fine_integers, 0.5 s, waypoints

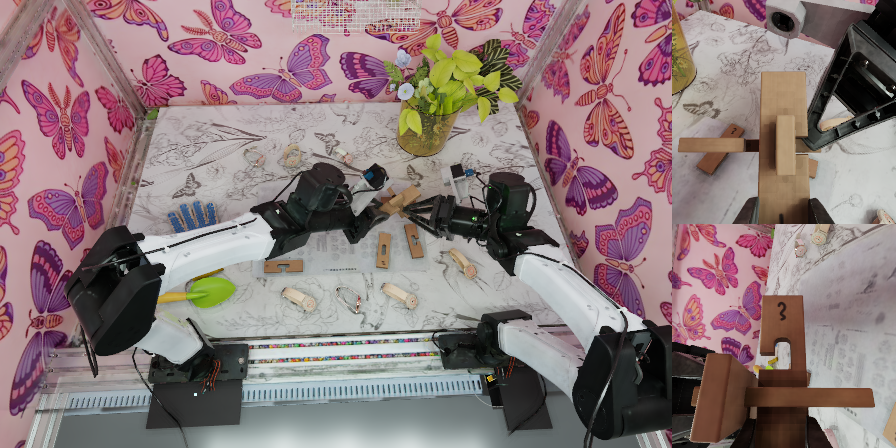R 249 -145 175, 41 86 -31, 15 -40 -90, 27. L 248 -82 188, 31 -83 -46, -92 -38 7, 27. Camera -130 30 825, 48 -3 -88, -4 -100 1
24943,-14483,17484,-19157,1278,-5165,2725,24777,-8177,18765,18986,-12065,11004,2731

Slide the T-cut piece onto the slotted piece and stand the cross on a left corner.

24752,-14274,17684,-19010,1162,-4918,1538,24786,-7978,18565,19177,-12053,11214,1543
